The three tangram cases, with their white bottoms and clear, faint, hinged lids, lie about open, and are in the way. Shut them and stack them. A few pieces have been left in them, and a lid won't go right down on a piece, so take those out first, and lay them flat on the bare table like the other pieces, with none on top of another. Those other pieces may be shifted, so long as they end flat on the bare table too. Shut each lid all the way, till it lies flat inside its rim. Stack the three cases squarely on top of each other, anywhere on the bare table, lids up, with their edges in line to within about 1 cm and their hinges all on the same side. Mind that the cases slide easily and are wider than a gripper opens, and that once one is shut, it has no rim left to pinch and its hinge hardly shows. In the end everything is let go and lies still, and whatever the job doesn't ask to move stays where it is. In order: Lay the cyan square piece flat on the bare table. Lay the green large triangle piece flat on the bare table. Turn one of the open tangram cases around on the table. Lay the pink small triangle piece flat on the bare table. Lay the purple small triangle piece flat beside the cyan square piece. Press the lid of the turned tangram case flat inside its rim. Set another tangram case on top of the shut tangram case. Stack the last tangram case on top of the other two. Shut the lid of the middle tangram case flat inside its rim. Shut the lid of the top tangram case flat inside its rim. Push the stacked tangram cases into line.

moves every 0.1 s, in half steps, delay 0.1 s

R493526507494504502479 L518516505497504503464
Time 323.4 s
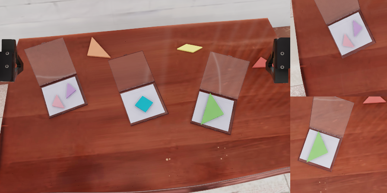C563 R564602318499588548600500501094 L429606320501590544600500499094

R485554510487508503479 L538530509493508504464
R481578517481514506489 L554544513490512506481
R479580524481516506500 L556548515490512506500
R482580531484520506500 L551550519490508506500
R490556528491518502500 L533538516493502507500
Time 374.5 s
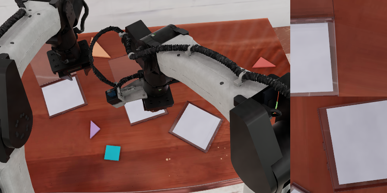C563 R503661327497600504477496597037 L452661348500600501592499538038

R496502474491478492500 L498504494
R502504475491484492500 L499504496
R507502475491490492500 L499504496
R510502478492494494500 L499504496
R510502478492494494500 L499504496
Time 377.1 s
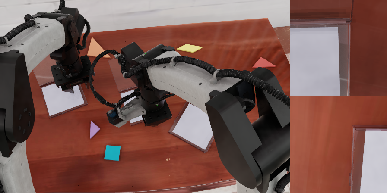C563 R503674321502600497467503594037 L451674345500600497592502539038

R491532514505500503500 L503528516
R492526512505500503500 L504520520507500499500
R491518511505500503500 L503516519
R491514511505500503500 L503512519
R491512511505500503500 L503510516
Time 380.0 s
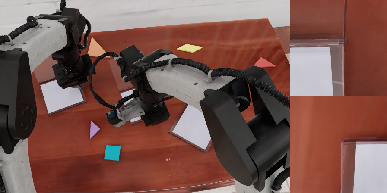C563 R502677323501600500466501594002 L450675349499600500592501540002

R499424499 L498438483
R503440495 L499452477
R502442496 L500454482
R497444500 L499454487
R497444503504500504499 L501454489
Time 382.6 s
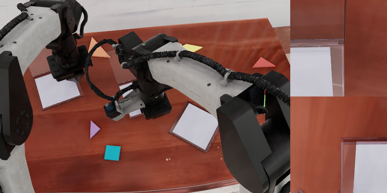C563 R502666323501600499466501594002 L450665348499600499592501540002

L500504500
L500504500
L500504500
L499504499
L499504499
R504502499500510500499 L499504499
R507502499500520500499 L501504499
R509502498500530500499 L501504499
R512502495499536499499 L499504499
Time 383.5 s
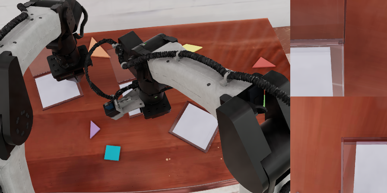C563 R501666323500600500469500595002 L450665348499600499592501540002

R516502494499546499499 L499504499
R520502493499552499499 L499504499
R526502493499558499499 L501504499
R526498496500562500499 L500504497
R524494497501562501499 L499504499
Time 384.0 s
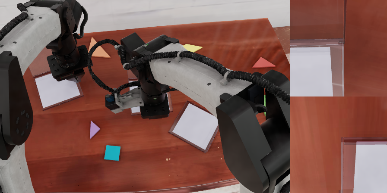C563 R503668323501600499494501600002 L450665348499600499592501540002

R521490497503562500499
R520486496504562502499
R520482496504562502499
R521480497505564503499
R521476500507564502499
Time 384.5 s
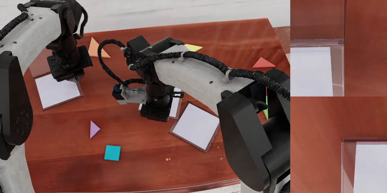C563 R507670322503600497528503596002 L450666347499600499592501540002

R521474500508564503499
R521472500508562503499
R521474500508562503499
R521474500508564503499
R518474500507564502499
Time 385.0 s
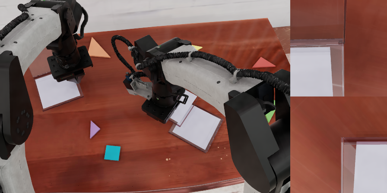C563 R510670322502600496559501581002 L450666347499600499592501540002

R520476498507564502499
R520476498507562502499
R524476497507562502499
R523474499507562502499
R521474500510564502499
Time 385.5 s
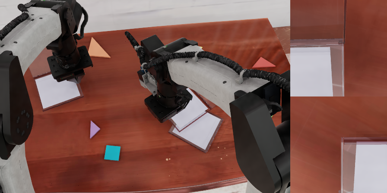C563 R513670322502600496583500556002 L450666347499600499592501540002

R521476500508564501499
R523476499508564501499
R524476500508562501499
R524476497508562501499
R523476499508562501499
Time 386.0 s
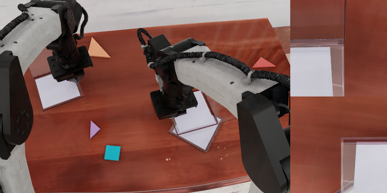C563 R515669322502600496597499524002 L450666347499600499592501540002

R523478499508564501499
R524478500508564501499
R526478499507564502499
R523478499506562500499
R523478499507562499499
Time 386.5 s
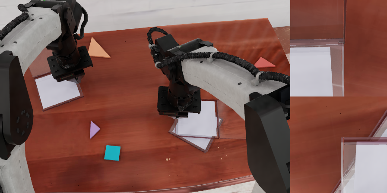C563 R519669322501600496599498489002 L450666347499600499592501540002

R521478497507558499499
R523478496507554499499
R521478497507548499499
R521478497507546499499
R516480497507534499499
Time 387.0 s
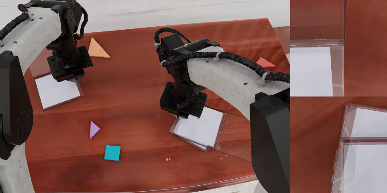C563 R521669322501600496592498460002 L450666347499600499592501540002

R513480497507522499499
R510480496507514499499
R510480496507510499499
R510480496507508499499
R512480495507506499499
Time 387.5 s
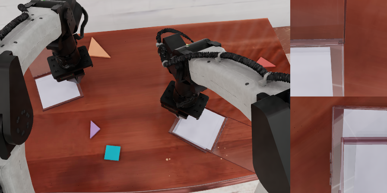C563 R521669322501600497588498452002 L450666347499600499592501540002

R509482498506506500499
R507490499
R507498499
R506502498
R503502497
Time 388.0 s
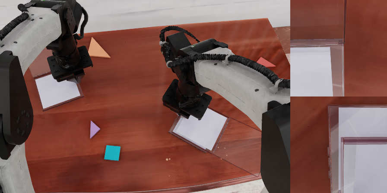C563 R522666322499600500586500449002 L450666347499600499592501540002

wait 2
R499514508
R497526518
R496532522
R494540524
R494540524
R493536522
R496532520
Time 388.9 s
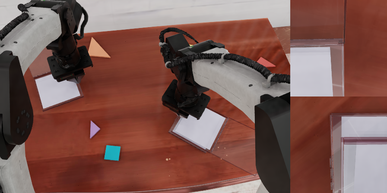C563 R522670323500600499586500448002 L450666347499600499592501540002

R496532517
R498534513
R498538510
R500538506
R501534504496498496499
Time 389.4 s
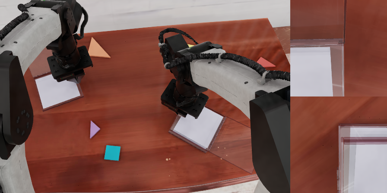C563 R521672325499600501586501448002 L450666347499600499592501540002

R501528504496498496499
R501526504
R501524504
R501524504
R500518503
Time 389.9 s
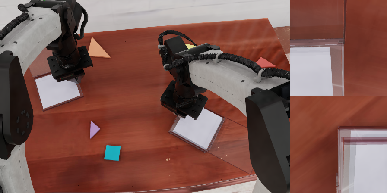C563 R521674325500600500586500448002 L450666347499600499592501540002

R501508504
R500500506
R501500504
R500500506
R501500504
hold
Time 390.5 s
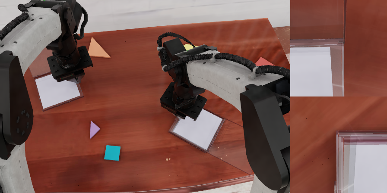C563 R522676325501600499586499448002 L450666347499600499592501540002

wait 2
R499500501500500500519 L504500499500510500498
R499500501500500500519 L506502498501520499498
R499500501500500500514 L509502498501534499498
L509502495500542500498
R500472500 L513502491500550500498
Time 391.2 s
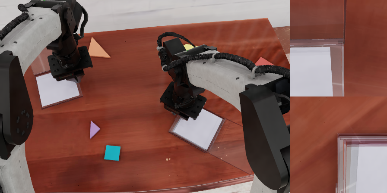C563 R522676326501600499586499448019 L450666348499600499595501533002

R500444500 L518500487500556500498
R507418493504500507540 L519500486500556500498
R518402478508502512540 L517500483499552501498
R528396468509504516540 L512498484499546501498
R537392460516506524535 L512496484500546500498
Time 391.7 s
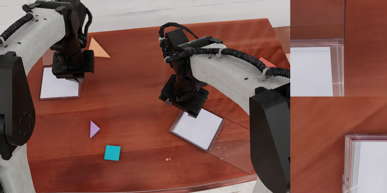C563 R522668328499600504585503448064 L453666348499600500600501505002

R542406447516504531525 L512496484500548500498
R535432443511502530508 L511496482500542500498
R538450440512500535500 L512492484500544500498
R541462440516498539500 L514492485500546500498
R535472445515498535500 L514490485501540499498
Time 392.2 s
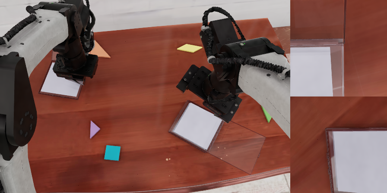C563 R534653323487598517580520444093 L454667347499600499598500481002

R534470454522496537500 L514490485501540499498
R534474460529494539500 L514490482501542499498
R531482459529494539500 L512488484501540499498
R535480461532494539500 L515486484501542499498
R533476468536490540500 L515484487503544500498
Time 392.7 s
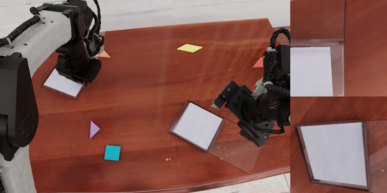C563 R548651313473593526571537440093 L456668346499600498592500460002

R529478469534488539500 L514484485503542500498
R529482464537486539500 L514484485503544500498
R525484459537484542500 L512484484503544500498
R517486459536484540500 L510482484504542499498
R511500458534484542500 L512482484504544499498
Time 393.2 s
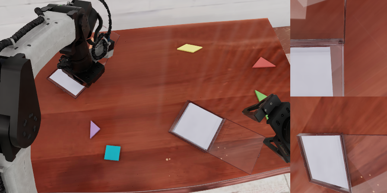C563 R564651307461582543560558445093 L458668345499600497580499440002

R508510458535484546500 L512478484504546499498
R501508465533486543500 L513474488506540498498
R493514474533490537500 L513474488506540498498
R482512486534492529500 L511474488506538498498
R478514493529494527500 L511474488506536498498
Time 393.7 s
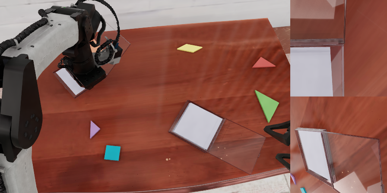C563 R574658300445568549549574454093 L459669344499600497565498424002

R480510496525498526500 L512474487506530498498
R479504503523502520500 L511474488506526498498
R477500507520504514500 L509472486506522498498
R478498511518506511500 L508472488506520498498
R482498513515506511500 L508472488506516498498
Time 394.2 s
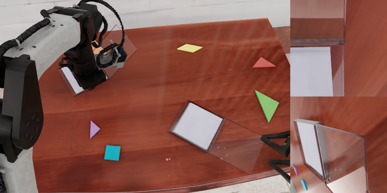C563 R573665297438560550545580460093 L460669343499600496553498415002

R484500515515506511500 L508472488506516498498
R482500513513506512500 L508472488506514498498
R481500512513508512500 L508472488506514498498
R481494512512508511500 L508472488506512498498
R481488512512508511500 L508474488506510498498
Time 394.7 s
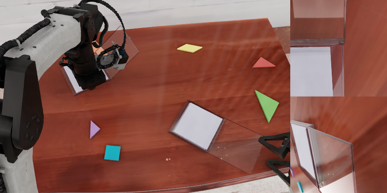C563 R573668298438559551545580461093 L460669343499600497548498412002

R482486510512508511500 L506474489506508498498
R484486509511508512500 L505474488506506498498
R484486509509506510500 L505474493506506498498
R487486506508506509500 L504482496
R493488507507504507500 L503496497
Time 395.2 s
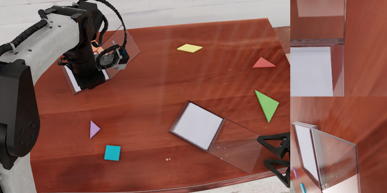C563 R572668298437557553543582462093 L461665342499600500545500411002

R495488507505504506500 L502504496
R498490504 L502506496
R499492501 L500504497
R499494501 L500504497
R499496499 L500504497
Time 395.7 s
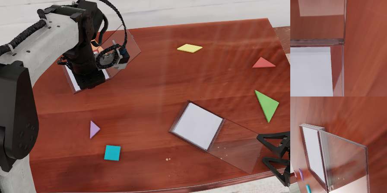C563 R571667299437553556540584464093 L461665342500600500544500410002

hold
hold
hold
hold
hold
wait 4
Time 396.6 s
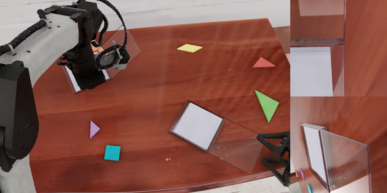C563 R571667299437553556539585464093 L461665342500600500544500410002

hold
hold
hold
R483500505500490497500
R467500508500480497500
R453502510500472497500
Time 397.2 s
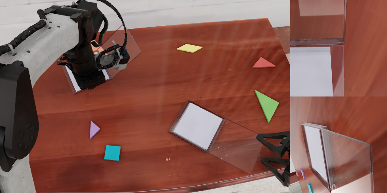C563 R570666299436553555540585465093 L461665342500600500544500410002

R447504509499470499500
R463504506499478499500
R477504501499488499500
R487480488501494504500
R486454475505494509500
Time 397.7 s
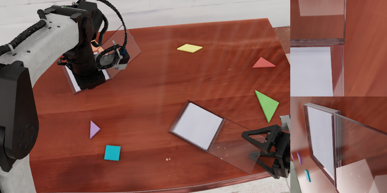C563 R562666301428553545545585472093 L461665342500600500544500410002

R481428482506496513500
R482410495506496513500
R475402511504498507500
R465402520500500503500
R455414540493502495500
